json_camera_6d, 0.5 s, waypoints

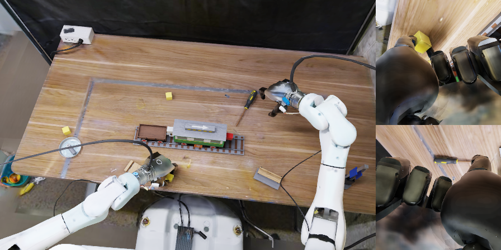R 297 -69 1096, -20 39 90, 25 91 -34, 58, tips 30 -125 247, 32 -195 248, 32 -137 144, 51 -142 133, 63 -144 118. L -71 199 1140, 10 44 89, 38 -85 38, 21, tips -40 150 233, -41 181 234, -17 148 143, 1 156 132, 19 161 122. Camera 1135, 0 -44 -90
{"right": {"position": [0.297, -0.069, 1.096], "rotation": [0.947, -0.160, 0.279, 0.253, 0.907, -0.336], "gripper": 0.058, "thumb": [0.030, -0.125, 0.247], "index": [0.032, -0.195, 0.248], "middle": [0.032, -0.137, 0.144], "ring": [0.051, -0.142, 0.133], "little": [0.063, -0.144, 0.118]}, "left": {"position": [-0.071, 0.199, 1.140], "rotation": [-0.921, -0.299, 0.250, 0.377, -0.847, 0.376], "gripper": 0.021, "thumb": [-0.040, 0.150, 0.233], "index": [-0.041, 0.181, 0.234], "middle": [-0.017, 0.148, 0.143], "ring": [0.001, 0.156, 0.132], "little": [0.019, 0.161, 0.122]}}

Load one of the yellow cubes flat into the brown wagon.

{"right": {"position": [0.297, -0.069, 1.096], "rotation": [0.947, -0.160, 0.277, 0.251, 0.908, -0.336], "gripper": 0.060, "thumb": [0.030, -0.125, 0.247], "index": [0.032, -0.195, 0.248], "middle": [0.032, -0.137, 0.144], "ring": [0.051, -0.142, 0.133], "little": [0.063, -0.144, 0.118]}, "left": {"position": [-0.077, 0.153, 1.072], "rotation": [-0.928, -0.285, 0.241, 0.360, -0.855, 0.374], "gripper": 0.013, "thumb": [-0.040, 0.150, 0.233], "index": [-0.041, 0.181, 0.234], "middle": [-0.017, 0.148, 0.143], "ring": [0.001, 0.156, 0.132], "little": [0.019, 0.161, 0.122]}}
